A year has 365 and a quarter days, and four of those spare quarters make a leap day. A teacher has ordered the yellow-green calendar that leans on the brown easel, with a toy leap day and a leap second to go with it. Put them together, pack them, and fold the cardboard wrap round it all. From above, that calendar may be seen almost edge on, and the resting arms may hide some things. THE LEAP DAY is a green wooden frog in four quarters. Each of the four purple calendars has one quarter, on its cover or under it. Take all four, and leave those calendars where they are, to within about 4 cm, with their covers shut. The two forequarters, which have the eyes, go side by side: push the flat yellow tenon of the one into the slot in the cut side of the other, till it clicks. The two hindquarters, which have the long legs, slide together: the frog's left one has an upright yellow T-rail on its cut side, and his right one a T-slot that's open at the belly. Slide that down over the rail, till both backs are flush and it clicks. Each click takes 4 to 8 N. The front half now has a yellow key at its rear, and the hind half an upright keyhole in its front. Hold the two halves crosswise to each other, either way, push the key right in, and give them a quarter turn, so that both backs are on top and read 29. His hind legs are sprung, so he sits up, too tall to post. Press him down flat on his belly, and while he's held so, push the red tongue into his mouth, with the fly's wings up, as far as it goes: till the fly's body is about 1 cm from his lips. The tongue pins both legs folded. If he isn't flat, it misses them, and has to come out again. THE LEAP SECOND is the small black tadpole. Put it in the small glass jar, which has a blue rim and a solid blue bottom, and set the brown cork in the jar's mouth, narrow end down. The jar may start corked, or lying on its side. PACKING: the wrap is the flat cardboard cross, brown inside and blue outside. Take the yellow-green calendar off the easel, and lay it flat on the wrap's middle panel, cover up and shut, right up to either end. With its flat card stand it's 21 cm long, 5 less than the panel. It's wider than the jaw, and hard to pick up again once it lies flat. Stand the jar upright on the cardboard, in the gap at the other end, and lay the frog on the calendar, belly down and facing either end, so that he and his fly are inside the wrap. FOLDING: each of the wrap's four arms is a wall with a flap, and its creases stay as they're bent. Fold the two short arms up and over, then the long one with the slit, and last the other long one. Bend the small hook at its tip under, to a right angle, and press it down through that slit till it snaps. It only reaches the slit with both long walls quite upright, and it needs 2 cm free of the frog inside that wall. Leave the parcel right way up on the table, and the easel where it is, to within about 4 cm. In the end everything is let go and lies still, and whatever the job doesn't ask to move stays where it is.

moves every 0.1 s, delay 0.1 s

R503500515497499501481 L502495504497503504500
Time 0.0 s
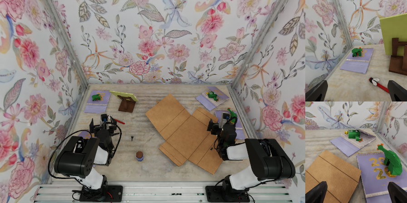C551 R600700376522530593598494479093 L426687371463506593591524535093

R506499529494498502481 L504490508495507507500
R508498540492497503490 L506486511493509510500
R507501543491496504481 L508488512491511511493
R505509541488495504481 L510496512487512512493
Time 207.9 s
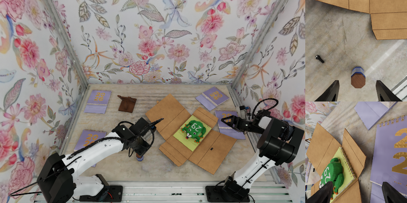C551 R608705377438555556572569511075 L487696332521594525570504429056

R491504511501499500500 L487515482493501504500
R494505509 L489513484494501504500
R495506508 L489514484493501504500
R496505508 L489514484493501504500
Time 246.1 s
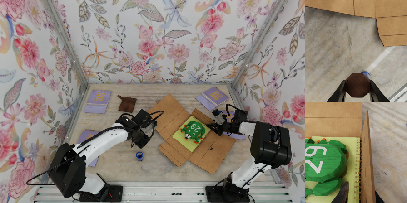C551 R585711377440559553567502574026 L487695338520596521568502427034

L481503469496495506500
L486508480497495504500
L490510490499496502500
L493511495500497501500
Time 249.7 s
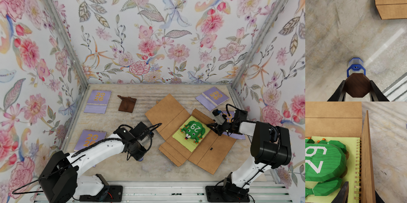C551 R585711377440559553567502574026 L483704327516598515570500428034

hold
L499503500
L499506500
L499509501
L499509502
L500509502501499501500
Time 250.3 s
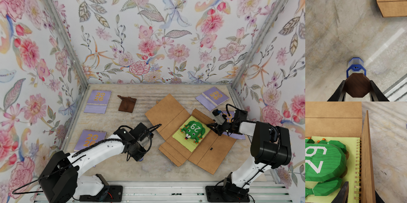C551 R585711377440559553567502574026 L482705326515598515570500428034

L500508502
L500507502
L499505502
L499505502
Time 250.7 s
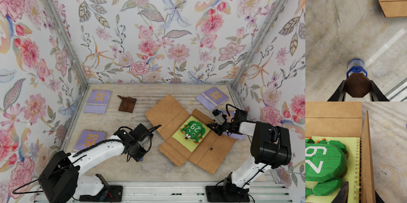C551 R585711377440559553567502574026 L483707327516597516570501429034

L499505501
L499505501
L498505500
L498504500
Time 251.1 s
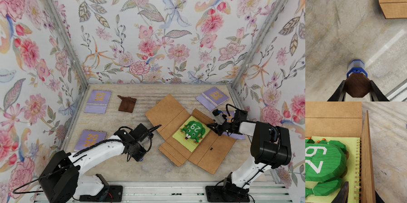C551 R585711377440559553567502574026 L483707327516597517570501429034

L498504500
L498504500
L498504500
L498504500
L499504500
L499503500
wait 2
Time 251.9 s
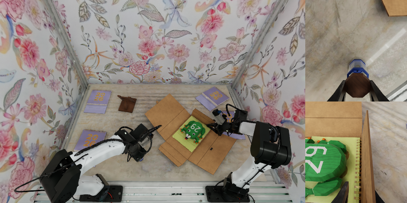C551 R585711377440559553567502574026 L482708327514598516571501429034

hold
L500503500
L500506500
L500508500
L501508501
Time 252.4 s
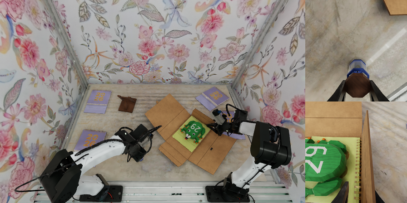C551 R585711377440559553567502574026 L482709327514598516571501429034

L501504501
L501502501
hold
hold
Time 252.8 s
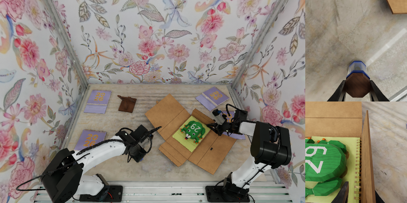C551 R585711377440559553567502574026 L482710327514598516571501429034

hold
hold
hold
L500501500500500500522
L500502500499500500522
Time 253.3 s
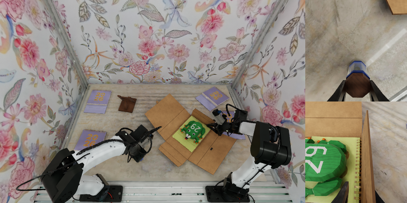C551 R585711377440559553567502574026 L482710327515598517571501429038

L500501499499500500514
hold
L501498500
L501498500
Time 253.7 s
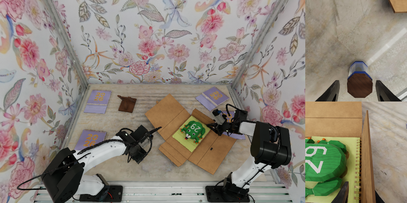C551 R585711377440559553567502574026 L482711327514598516571501429055

L501502500
L501505500
L501507500
L502507500500501499500
L503507501
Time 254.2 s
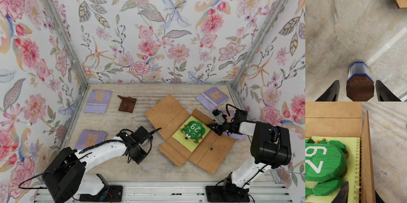C551 R585711377440559553567502574026 L482713327514598516571501429055

L503507501
L503504502
L503500502
L503498502
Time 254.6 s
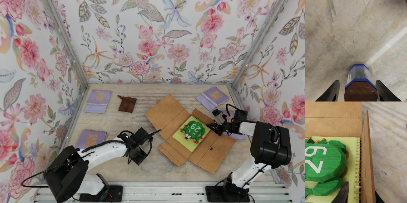C551 R585711377440559553567502574026 L482716327514598516571501429055

L502498501
L502498500
L502498500
L502498500
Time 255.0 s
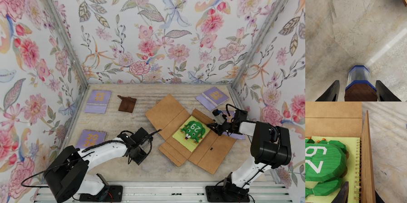C551 R585711377440559553567502574026 L482716327514598516570502429055

L501498500
L501498500
L501498500
L501498499
L501498499
L501498500
L501498500
L501498500
L501498500
L501498500
L501498500
L501498500
L501498500
L501498500
L501498500
L501498500
L501498501
L502498501
L502498501
L502498501500501499495
L502498501500501499495
L502498501500501499490
L502498501500500499490
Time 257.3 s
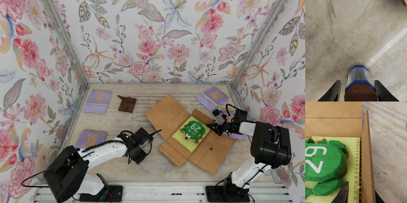C551 R585711377440559553567502574026 L482716327515598516570502428049

L502498501500500499490
L502498501500500499490
L502498501500500499490
L502498501500500499490
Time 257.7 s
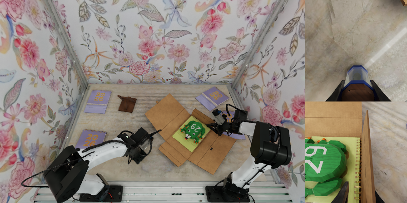C551 R585711377440559553567502574026 L482716327515598516570501428037

L502498501500500499495
L502498501500500499495
L501498501500500499495
L501498501500500499505
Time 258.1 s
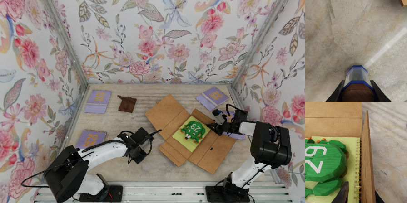C551 R585711377440559553567502574026 L483715327515598516570501428036

hold
hold
L501477502501499499500
L503455504502499498500
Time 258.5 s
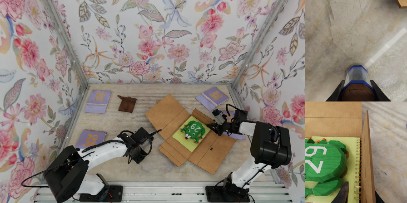C551 R585711377440559553567502574026 L483715327516598516569500428036

L515445511502499500500
L524447516501498502500
L526466514498497505500
L524481511497497506500
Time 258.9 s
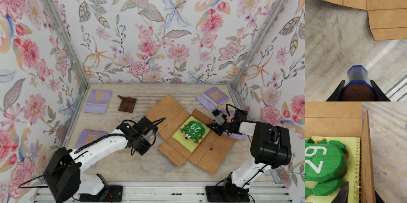C551 R585711377440559553567502574026 L491697333520596520569500428036

L521487510497496506500
L512492506498496505500
L517493509500496504500
L522495512500497503500
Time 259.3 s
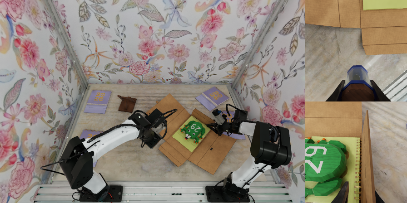C551 R585711377440559553567502574026 L500691337518597518569500428036

L531494516501497503500
L522497513501497502500
L522501511501497502500
L525505511501497502500
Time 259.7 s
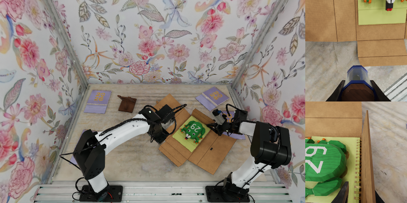C551 R585711377440559553567502574026 L509689342517597518570501428036

L536507515502497502500
L526507511502497502500
L524511509502497502500
L526513511502496501500
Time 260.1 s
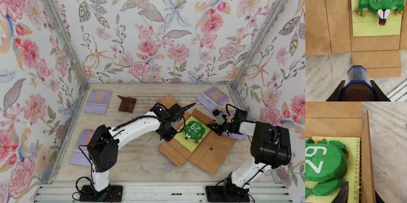C551 R585711377440559553567502574026 L519691345516597517570501428036

L533516514503496500500
L529516511503497500500
L518519508502497500500
L510518507502497500500
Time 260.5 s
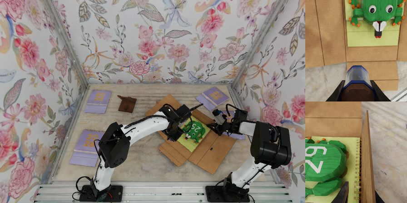C551 R585711377440559553567502574026 L528696348516597517570501429036

L507519507502498500500
L505520506
L503521504
L501521503
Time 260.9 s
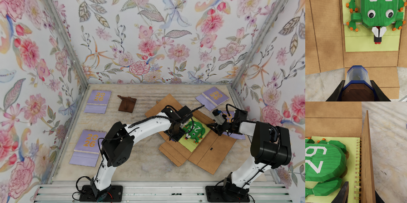C551 R585711377440559553567502574026 L530698349517597518571501429036

L501520502
L501519502
L501519502
L500519502
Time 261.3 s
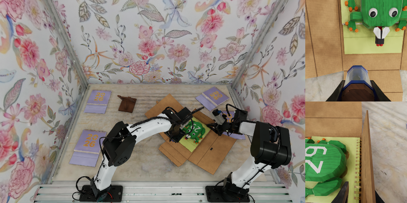C551 R585711377440559553567502574026 L531702350517597518571501429036

L499516502
L499513501
L499511501
L498511500
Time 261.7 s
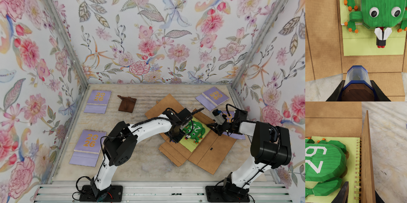C551 R585711377440559553567502574026 L531704350517597519571501429036

L498511500
L498511500
L497510500
L497510500
L497511500
L497510500
L497510500
L497511500
L497511500
L498510500
L498510500
L497510500
L497511500
L497511500
L498511499
L498510499
L497511500
L497510500
L497510500
L498510500
L497510500
L497510500
L497510500
L498510500
L498511499
L497510500
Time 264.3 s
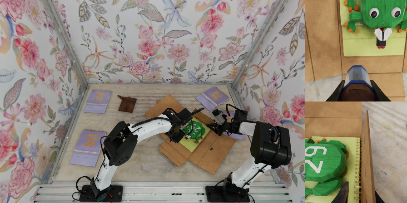C551 R585711377440559553567502574026 L531704350517597519571501429036

L497508500
L498507501
L498506501
L498506501
L498506501
L498506501
L498506501
L498506501
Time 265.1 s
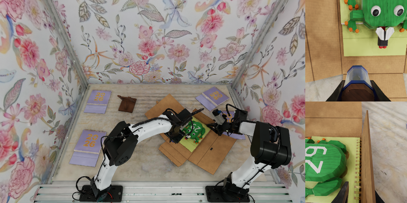C551 R585711377440559553567502574026 L531705350517597519571502430036

L499505500
L500503500
hold
hold
